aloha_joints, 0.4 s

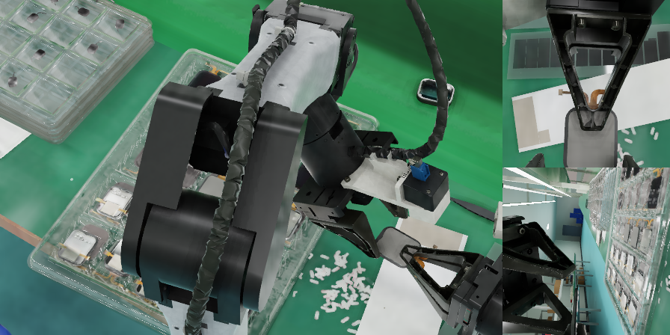R joints 17 109 20 83 -66 77, 253 81 121, 12 99 -4, 11 -6 -99, 2. L joints 14 91 65 -72 36 113, 260 119 133, 3 -60 -80, -99 8 -10, 51. Camera -201 -10 864, 50 31 -81, 53 -85 0
[0.246, 1.596, 1.140, -1.253, 0.628, 1.972, 0.54, 0.297, 1.894, 0.342, 1.440, -1.149, 1.349, 0.02]

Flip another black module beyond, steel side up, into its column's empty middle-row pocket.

[0.195, 1.598, 1.132, -1.249, 0.624, 1.959, 0.56, 0.297, 1.885, 0.344, 1.427, -1.151, 1.385, 0.00]
